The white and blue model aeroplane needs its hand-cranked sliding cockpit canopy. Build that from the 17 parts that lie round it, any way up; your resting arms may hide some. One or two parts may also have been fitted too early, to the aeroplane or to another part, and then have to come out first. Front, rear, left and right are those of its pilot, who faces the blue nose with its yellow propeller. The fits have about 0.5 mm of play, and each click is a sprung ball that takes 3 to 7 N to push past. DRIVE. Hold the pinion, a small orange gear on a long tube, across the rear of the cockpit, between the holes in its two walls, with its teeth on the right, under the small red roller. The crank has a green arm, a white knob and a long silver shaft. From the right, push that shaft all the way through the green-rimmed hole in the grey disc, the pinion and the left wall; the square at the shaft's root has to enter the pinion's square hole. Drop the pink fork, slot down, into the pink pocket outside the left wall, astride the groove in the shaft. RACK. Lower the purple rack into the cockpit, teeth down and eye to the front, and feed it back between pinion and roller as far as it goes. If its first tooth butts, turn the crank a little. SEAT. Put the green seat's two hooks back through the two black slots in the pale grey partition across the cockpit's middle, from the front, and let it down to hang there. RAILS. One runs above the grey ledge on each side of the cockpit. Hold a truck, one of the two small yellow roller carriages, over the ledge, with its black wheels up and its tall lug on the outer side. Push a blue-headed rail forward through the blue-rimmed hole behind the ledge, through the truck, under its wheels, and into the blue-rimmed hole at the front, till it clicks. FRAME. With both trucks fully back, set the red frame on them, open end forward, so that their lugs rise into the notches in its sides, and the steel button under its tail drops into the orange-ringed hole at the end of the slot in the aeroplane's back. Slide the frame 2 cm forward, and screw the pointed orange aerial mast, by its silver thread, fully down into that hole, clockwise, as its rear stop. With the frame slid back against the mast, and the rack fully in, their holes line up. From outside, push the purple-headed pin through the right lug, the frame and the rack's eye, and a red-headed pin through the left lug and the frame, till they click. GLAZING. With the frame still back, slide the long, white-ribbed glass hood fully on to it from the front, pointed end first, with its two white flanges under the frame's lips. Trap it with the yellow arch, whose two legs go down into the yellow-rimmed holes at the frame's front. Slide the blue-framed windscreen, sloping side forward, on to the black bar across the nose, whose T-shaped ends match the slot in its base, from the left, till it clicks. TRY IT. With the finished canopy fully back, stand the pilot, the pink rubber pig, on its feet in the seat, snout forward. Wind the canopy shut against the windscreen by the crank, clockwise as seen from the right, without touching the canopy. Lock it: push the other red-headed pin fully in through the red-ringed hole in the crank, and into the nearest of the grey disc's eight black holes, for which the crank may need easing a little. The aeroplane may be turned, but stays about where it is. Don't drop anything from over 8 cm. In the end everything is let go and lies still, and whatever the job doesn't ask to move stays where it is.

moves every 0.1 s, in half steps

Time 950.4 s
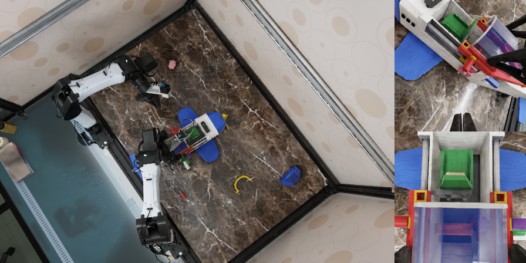C581 R483804283541587527554501416091 L466791321544568441461455419002

hold
hold
hold
hold
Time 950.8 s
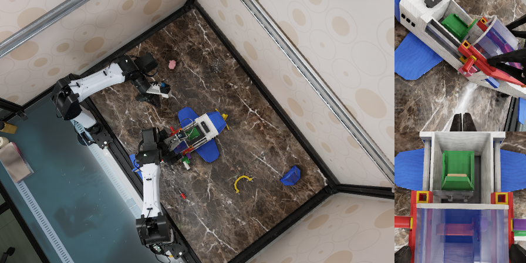C581 R483803283541587528554501416091 L466791321544568441461455419002

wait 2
R498494496
R495486494
R485470490
R478456482
R473434476
